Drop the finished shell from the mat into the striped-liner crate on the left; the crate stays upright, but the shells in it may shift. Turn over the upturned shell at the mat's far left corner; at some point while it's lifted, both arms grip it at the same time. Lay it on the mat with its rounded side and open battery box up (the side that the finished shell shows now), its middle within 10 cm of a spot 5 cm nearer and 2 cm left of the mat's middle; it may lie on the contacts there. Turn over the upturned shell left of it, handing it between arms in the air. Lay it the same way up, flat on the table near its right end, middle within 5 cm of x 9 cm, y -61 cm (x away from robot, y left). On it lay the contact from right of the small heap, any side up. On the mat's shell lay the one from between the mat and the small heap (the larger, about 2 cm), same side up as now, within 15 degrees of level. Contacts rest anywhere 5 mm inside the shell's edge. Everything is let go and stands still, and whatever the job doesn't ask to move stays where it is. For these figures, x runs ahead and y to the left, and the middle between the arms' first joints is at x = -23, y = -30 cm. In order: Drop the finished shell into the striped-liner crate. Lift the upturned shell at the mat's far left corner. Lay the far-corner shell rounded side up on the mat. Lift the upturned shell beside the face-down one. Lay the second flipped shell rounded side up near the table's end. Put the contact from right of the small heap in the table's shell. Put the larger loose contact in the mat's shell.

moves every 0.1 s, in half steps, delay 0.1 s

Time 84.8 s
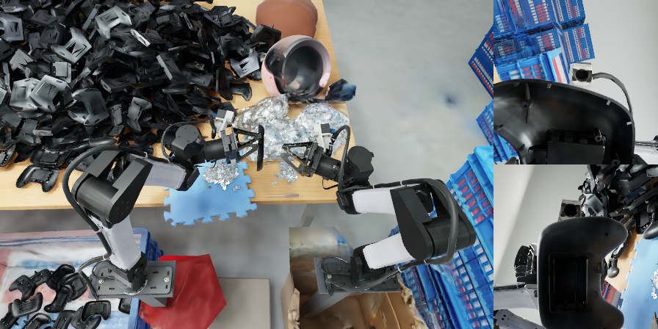C557 R525666373408496539510594533092 L509664380597494522500403475066

R489480502507496503500 L506484501505498497490
R489480502506496501500 L506484501505498497490
R494486502 L504486500
R496492500 L503488501
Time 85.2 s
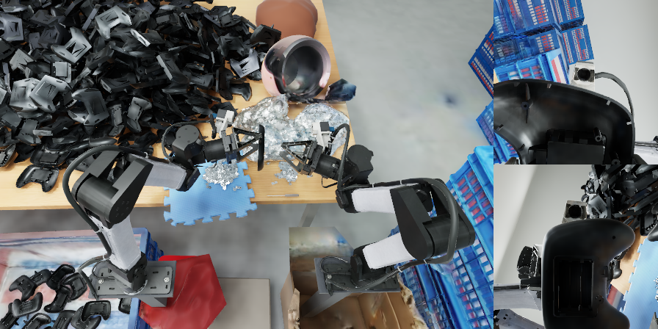C557 R524664374408495538509593535092 L510663380597493523499403474066

R499496498 L501488502
L501490502
L501490502
L501490502
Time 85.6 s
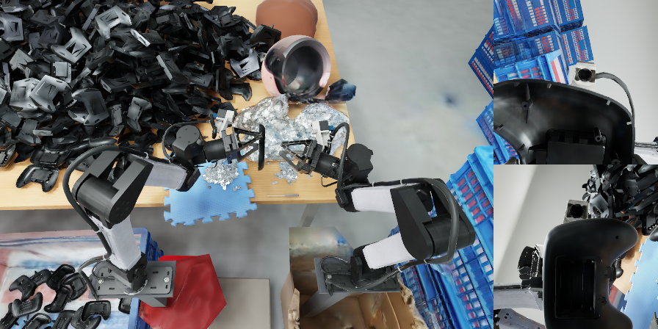C557 R523664374407494537509593536092 L510663380597493523499403474066

L500490500
L500490500
L500492500
L500494500
L500494500
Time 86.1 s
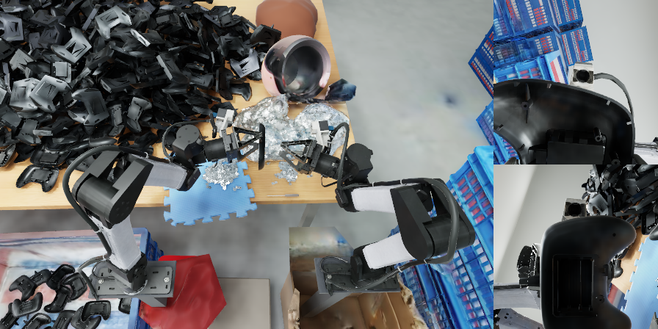C557 R523664374407495537509593535092 L510663380597493523499404473066

hold
hold
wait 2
R476504496500498500500
R458508494499496498500
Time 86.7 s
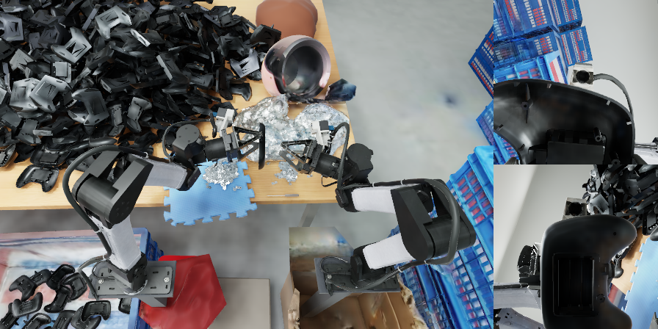C557 R523664373407494536508593536092 L510662380597492523499404473066

R453510497
R462514511496500498500
R468518516494500499500
R473518517494500499500
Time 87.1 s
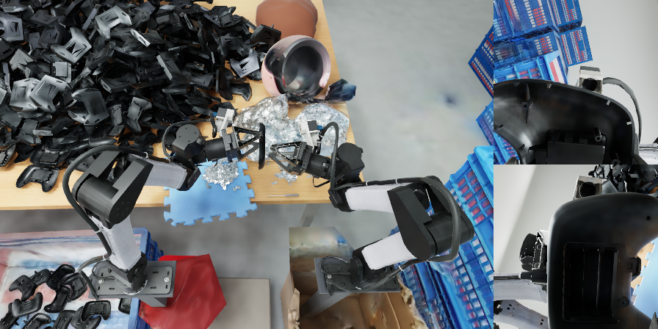C557 R515663371405494530506592538092 L510662380597492523499404473066

R478518514494500499500
R484514513
R484512513496502498500
R484512513496502498500
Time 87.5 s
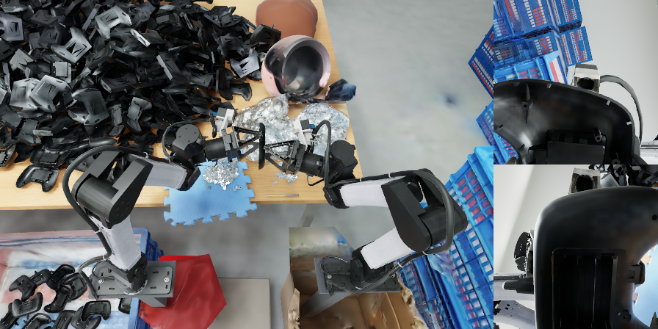C557 R512664371404495527505593537092 L510662380597492523499404473066

R482514512496500498500
R486518511
R489520512494502499500
R492518510494502499500
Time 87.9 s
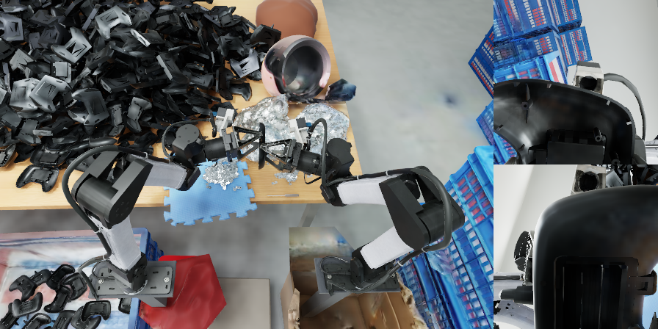C557 R509663371403495525505593538092 L510662380597492523499404473066

R494518509494502499460
R495514508496504500460
R496512505496502500460 L499506503
R495512503496500500460 L499506503
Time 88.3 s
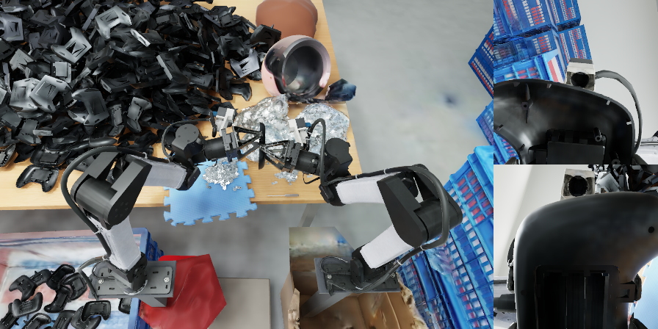C557 R509664373404495527506593537065 L510661379597492522498404472066

R494510502496500500460 L499506503
R496510500496500500460 L499506503
R496510500 L501506502
R496510500 L501506502
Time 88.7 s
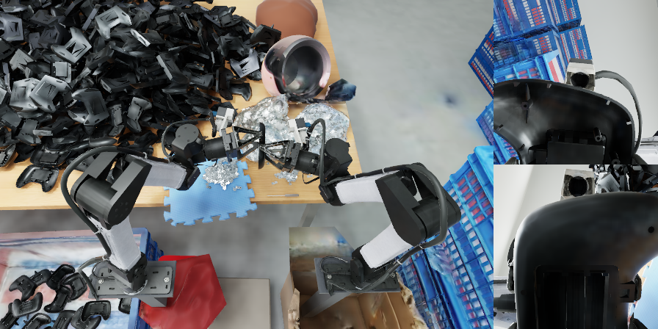C557 R509664373404495527505593537065 L510661380597492522499404472066

R497508499 L501504502
R497508499 L501504502
R497506499 L501504502
R497506499
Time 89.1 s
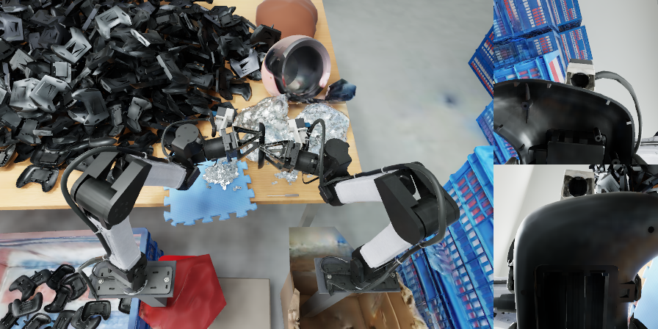C557 R509665373404495527505593537065 L510662380597492523499404472066

R499506498
R498504497
R498504497
R498504497
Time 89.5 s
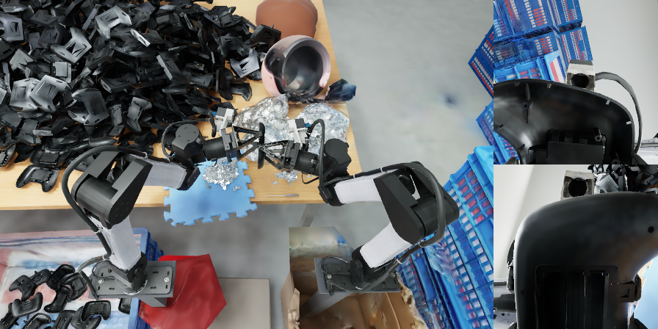C557 R509665373404495528505593536065 L510662380597492523499404473066

R498504497
R498504497
R500502496
R500502496
R500502496 L502500496500502500519
R500502496 L502500496500502500519
R500502496 L502500496500502500516
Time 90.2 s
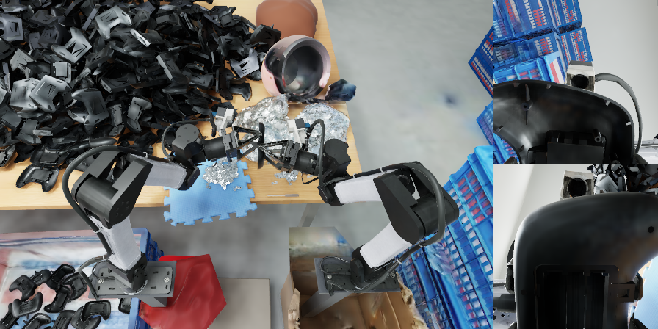C557 R508665373404495527505594535065 L510662380597492523498404472075

R509496506 L497504502
R510494508 L495504503
R509494506 L495504503
R517494504504504500490 L466508496497494502500
R528496503504508500490 L439510490495488503500
R527496501504508500490 L434510486495486503500
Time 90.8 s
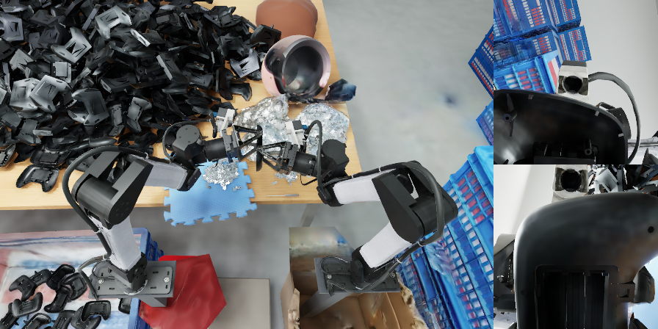C557 R508666373404496527506594534065 L509662379597492524499404473084

R505504492507502488490 L424510492500486514500
R482514488511496476490 L419520496503488527500
R478506488520494475490 L423516495510490527500
R465488490532492477490 L425510491521494529500
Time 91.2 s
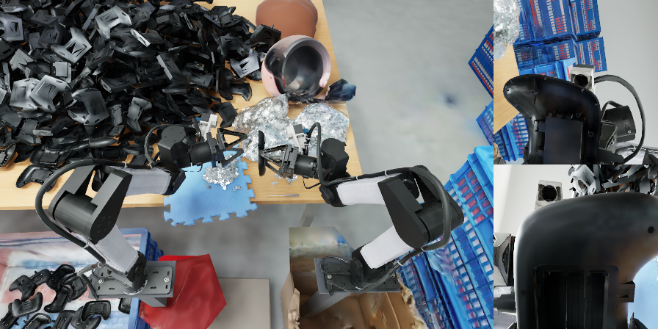C557 R509673372404508527515595527065 L498666379595504532510402481084

R457488492536490474490 L422520491520496535500
R459488496534492475490 L428518492521498532500
R460490500536492474490 L429510494525500531500
R456492502535492473490 L424508497526500533500
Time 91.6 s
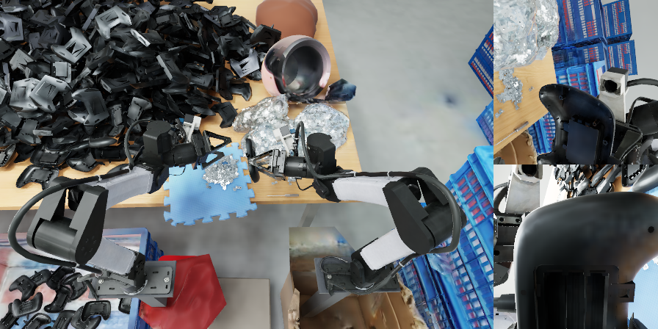C557 R503677369404522520528590533065 L485672379591521536528405485084

R459490503532492477490 L433496503528500529500
R457494504534492475490 L433490507532500531500
R456508505531492470490 L428496506530500535500
R458512506528492473490 L432496509528500532500
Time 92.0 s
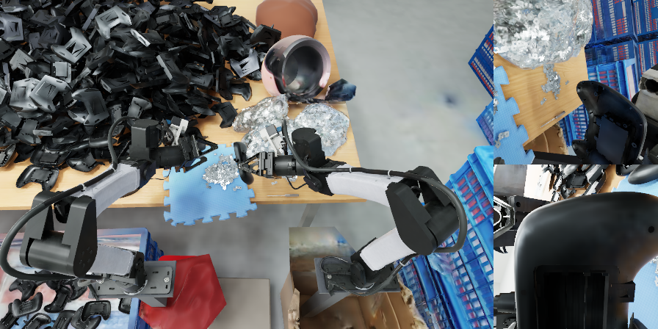C557 R497678367408535516538582542065 L474676378585537538545412486084

R458516508526492471490 L426498515530498535500
R457520507524492468490 L422502515528498539500
R458516506525492472490 L427502516526496536500
R457516507526492471490 L425504517528496539500
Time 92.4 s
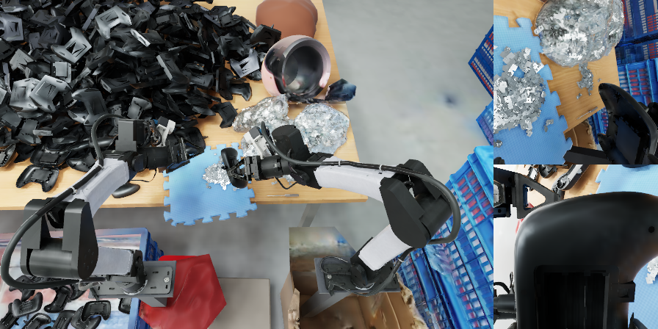C557 R490683365414549513549572549065 L463680378577549541559421484084

R455520508524492468490 L419508515524496541500
R458518508522492471490 L423508514520496537500
R458518508524492470490 L419508515519496540500
R457522507523492469490 L415512512518496543500
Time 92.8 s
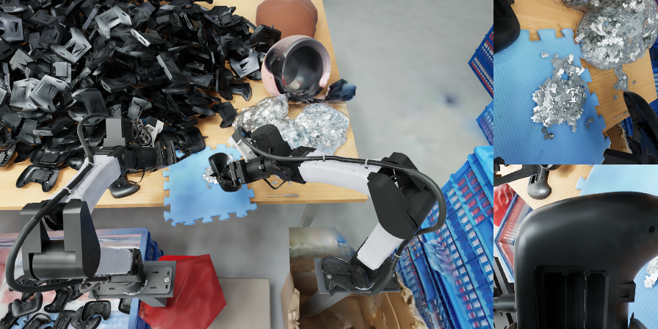C557 R484688364423563511557560557065 L451683379566560546573433483084

R458518506522492471490 L422512512516496540500
R457520507521492470490 L419514512514496541500
R455522508521490467490 L412516512514494543500
R458518508520490473490 L420516509511494538500
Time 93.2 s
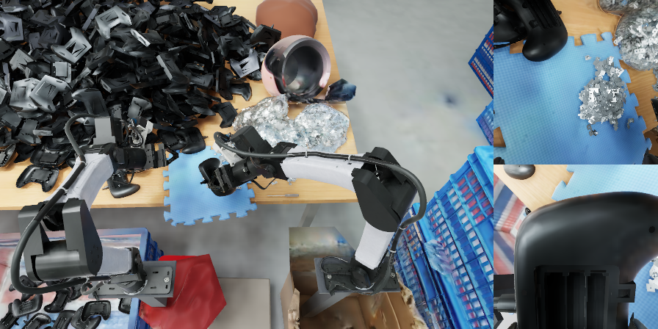C557 R478692362434575510562547563065 L440686380552569550584449483084

R457522507522490471490 L417520508507494541500
R458524506521490467490 L412524507507494543500
R458520506519492471490 L418522506506494539500
R458522506521490470490 L415526505504494540500
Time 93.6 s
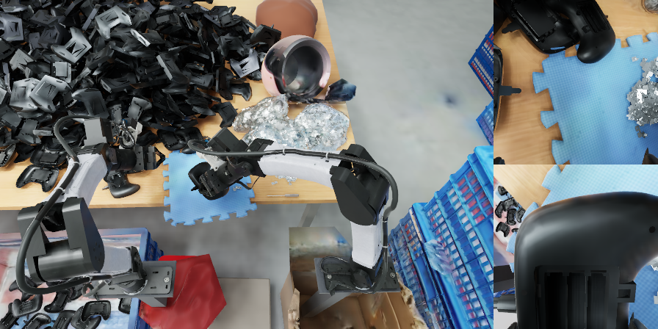C557 R472696361447584510565532569065 L428689381536576555593466486084

R457524507520490468490 L411530506504492543500
R457522507520490473490 L419532500501492538500
R457530504519490471490 L431546511494496530500
R462532503520490468490 L443560523486500523500
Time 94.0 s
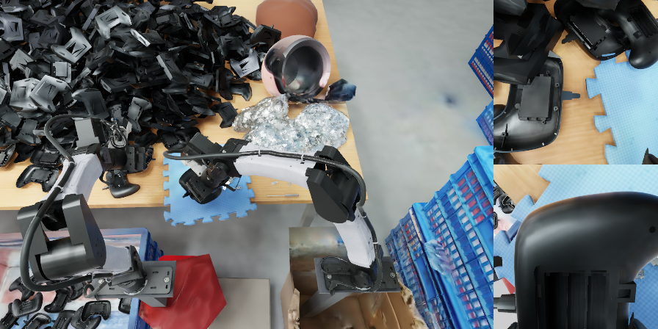C557 R465701360462592512565518574065 L416691384519578559598484489084

R464528507519490474490 L453558523485500517500
R477536508514492481490 L464526518494500513500
R488540510510496486490 L475500514502500511500
R495540510507498488490 L482492509504500507500
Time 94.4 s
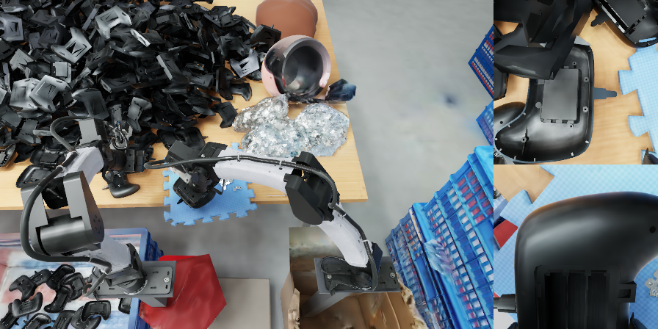C557 R461706359473595514563506577065 L411699386514584552599490490084

R495538508505498490490 L484496505
R495532503503498491490 L486496504
R495524503505498492490 L486496504
R495520503506498494490 L491498504
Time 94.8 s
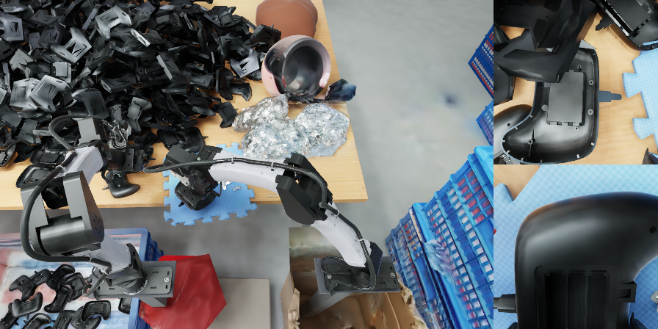C557 R461712360478596514563503577065 L410699386513584553599491490084

R494520502504498495490 L495500503
R494520502503498493490
R494522502503498493490
R496520500504498495490
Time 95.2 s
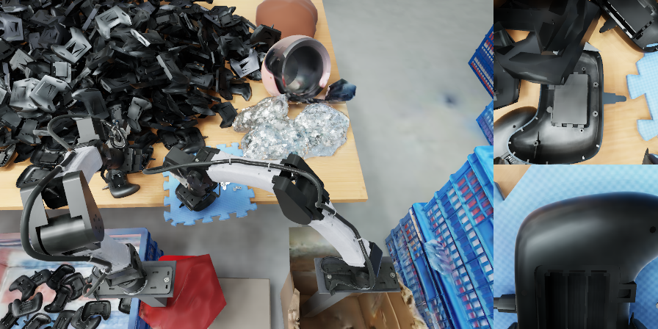C557 R461715360480597513564503577065 L409699387512583554599493490084

R496514500505498497490
R496508500505498497490
R496508500505498497490
R496508500505498497490
R496508500505498497490
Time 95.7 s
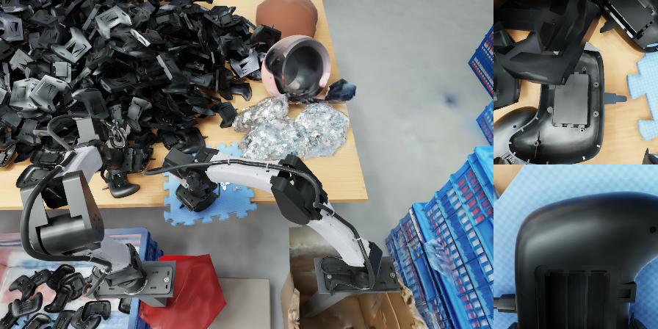C557 R461716360480597513564502577065 L409699387512583554599493490084

R497506499
hold
hold
hold
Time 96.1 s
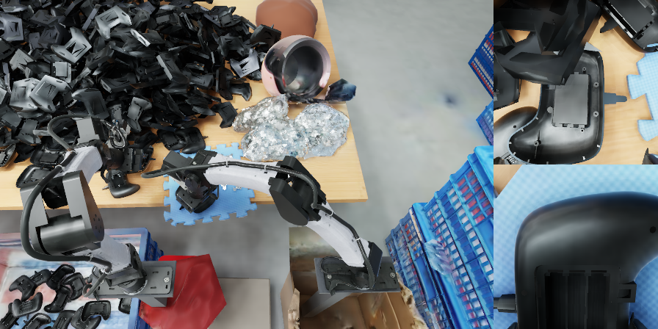C557 R460717360482597515563500578065 L409699387512583554599493490084

hold
hold
hold
R500500500500500500516
R500502500500500500516
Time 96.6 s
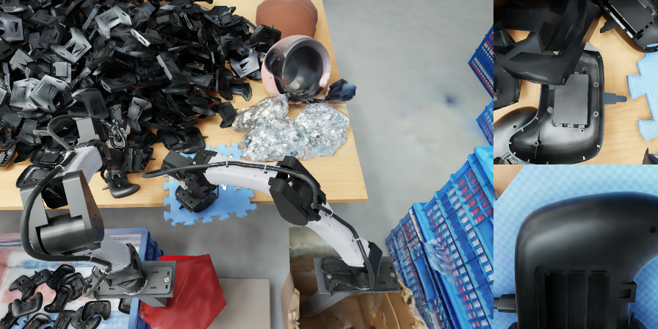C557 R460717360482597515563500578065 L409699387512583554599493490084

R500502500500500500513
hold
hold
hold
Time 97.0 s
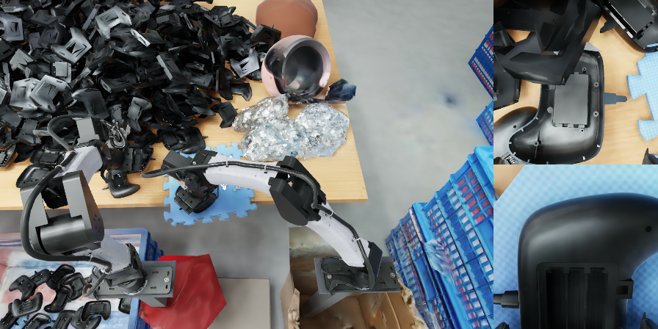C557 R460716360482597515563500578079 L409699387512583554599493490084

R500480500500500504505 L497514507488504496500
R500458500503500508505 L495530515475506490500
R500430500506500513500 L498538518474508489500
R500410500506500517500 L504532517479510490500
R500394500508500519500 L508522512486510490500
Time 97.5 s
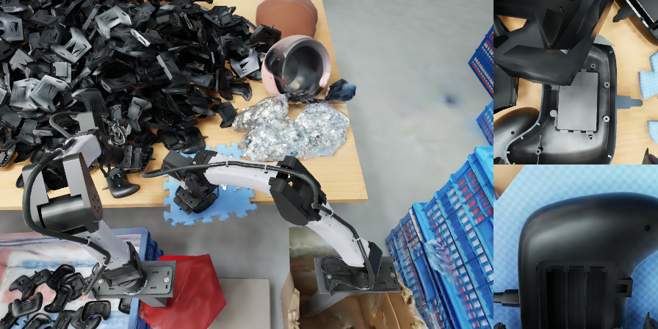C557 R460715360481597516563500578084 L408704389515589542599487490084

R498398501508500519500 L508514512490508492500
R502426499506500513500 L511518510493508493500
R505452497503500508500 L513520508493506493500
R507466496502500506500 L514522507493506493500
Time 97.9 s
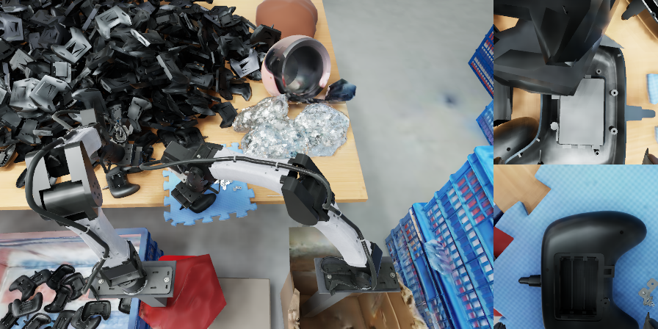C557 R459706361475595518563502578084 L407708391518591536598485489084

R507468496502500506500 L516520506493506493500
R507468496 L517512504496506493500
R505464497502500506500 L518512502496506493500
R502464499502500506500 L519512504497506495500
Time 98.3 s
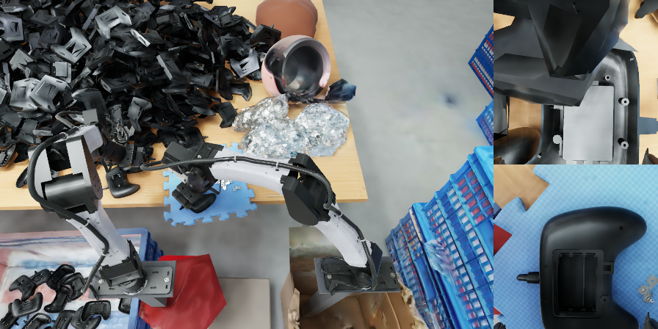C557 R460705360475595518563501578084 L407711392520592533598483489084

R502474499 L519514504496508493500
R502492499 L518514502496506493500
R503506498 L518508502497506495500
R503510498 L517508501497506495500
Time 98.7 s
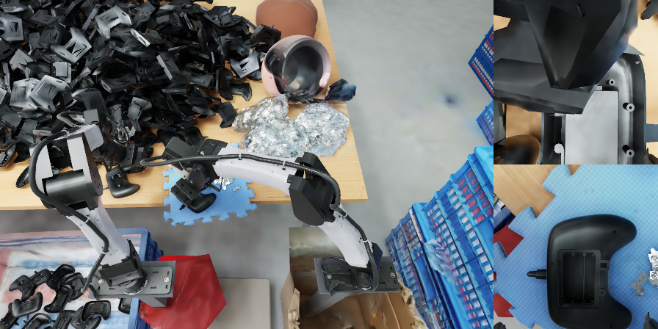C557 R460700360472594520563502578084 L407712393521592532598482489084

R503508498 L516506499498506497500
R502506499 L517506496498506497500
R502506499 L517506496498506497500
R502506499 L517506496498506497500
R502506499 L515506497498504497500
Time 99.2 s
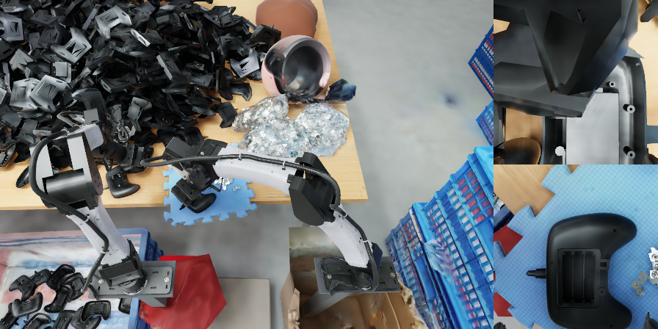C557 R460701360472594520563502578084 L407712394521592532598481489084

R502506499 L515506497
R502506499 L512504497
R503506501 L509504496
R501506502 L505504497
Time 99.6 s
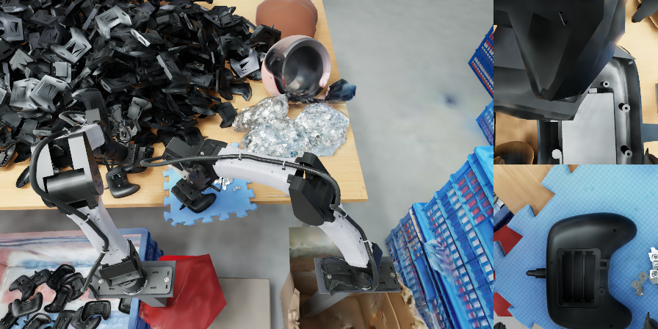C557 R460701360472594520563502578084 L409713394522592531597481487084

R500504500 L502504496
R500504500 L501502497
R501504502 L500502496
R498504501
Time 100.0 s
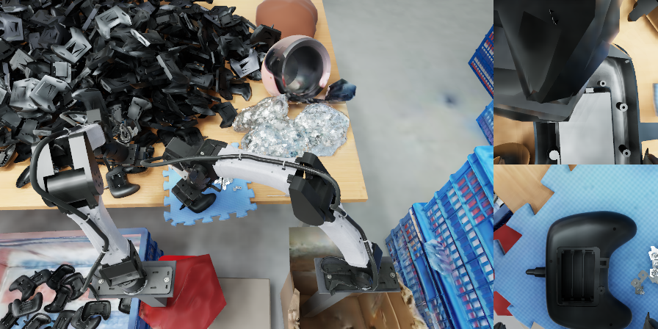C557 R460701360472594520563502578084 L409713394523592531597480487084

R498504501
R498504501
R498504501 L505500497500502500500
L511500498
L512500497
L511504498498504501500
L506508498
L502506499
hold
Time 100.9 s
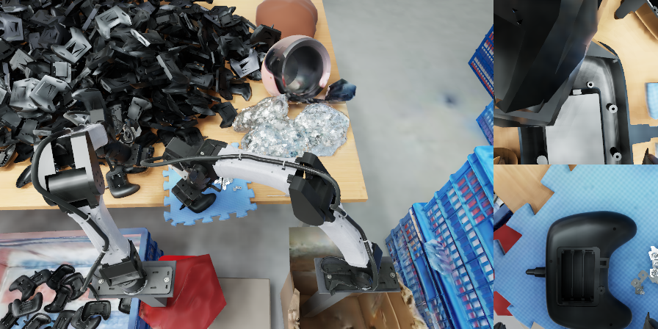C557 R460701360473594520563502578084 L411714394524592530597480485084

hold
hold
hold
hold
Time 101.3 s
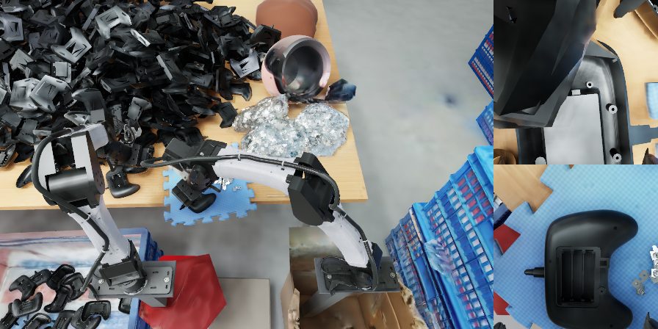C557 R460701360473594519563502578084 L411714393524592529597480485084

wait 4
L499500498500500500460
L499500498500500500460
L497500499499498498460
L494500499497496499460
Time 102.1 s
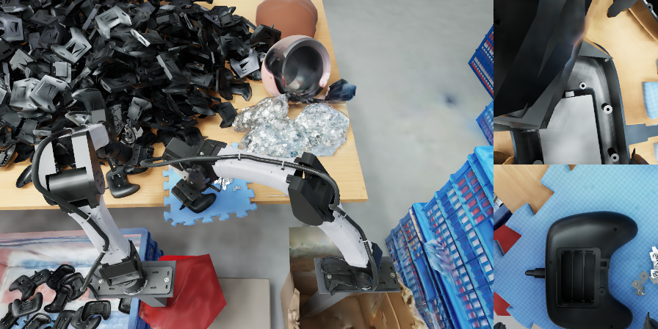C557 R460701360473594519563502578084 L412714393524592529596480483068

L494500499498496501460
R523492506495508515508 L496496500
R544482512491516527508 L494490502501496502490
R570470509484522534500 L500490496497498499490
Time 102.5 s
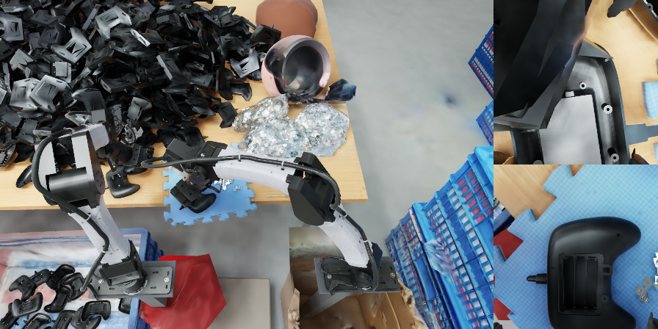C557 R460703360470593519563504577089 L412714393524592529596480483068

R575440516482528542500 L503488491493498500490
R570428512483530547500 L512484478491498501490
R568438506480528546500 L518480465487498501490
R569452500479526545500 L528474451488500503490
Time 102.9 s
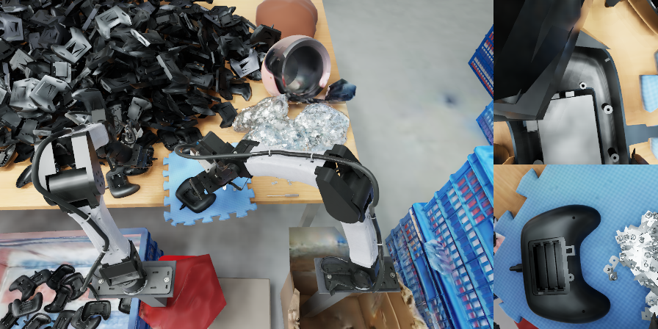C557 R471699365454586519571523567091 L412713391525593526597479484068

R571458499476526544500 L536468441489502502490
R571458499476526544500 L542454439494502502490
R568456499477526546500 L544442447498500501490
R564458496478522543500 L555428467503498498490
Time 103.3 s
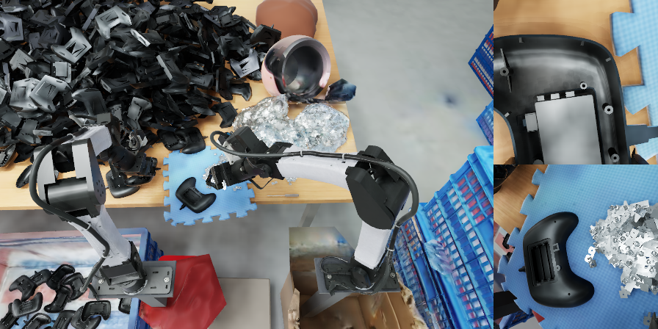C557 R482694368438576521572544553091 L418711380524596515596478486068

R561464494479520537500 L561424480506498494490
R549468492481516534500 L559430488506496491490
R551468493481516534500 L567440497505494478490
R556466495481518536500 L581444507504492466490
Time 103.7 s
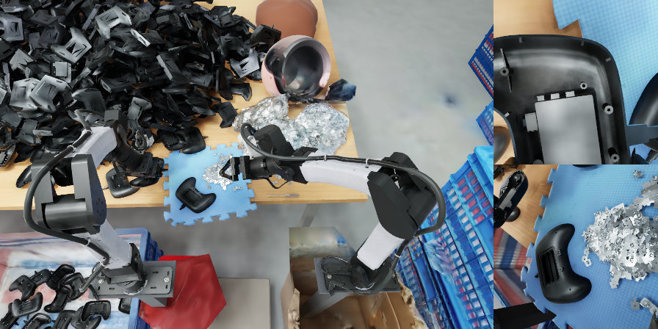C557 R490690370427565524568561541091 L426702374525596514596477486068

R549470495485516531500 L575450513506494465490
R548470493485516531500 L584444515507494460490
R551470493484516534500 L591438515507492455490
R548476493484514530500 L582440516508494461490
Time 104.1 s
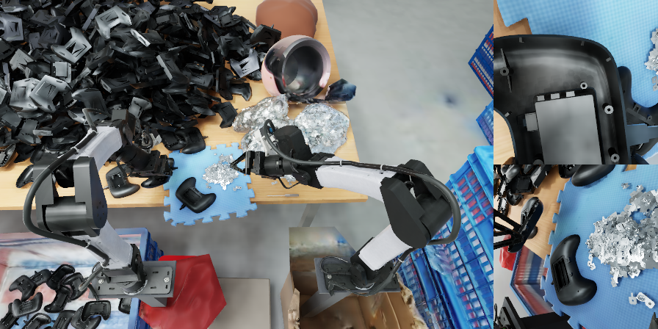C557 R498686372420554528560574530091 L436700374538592512592463490067

R551474493483516533500 L587438517508494457490
R552472492484516534500 L594436516508492454490
R547478491485514529500 L583442510506494458490
R549476492482514531500 L588442500502494456490
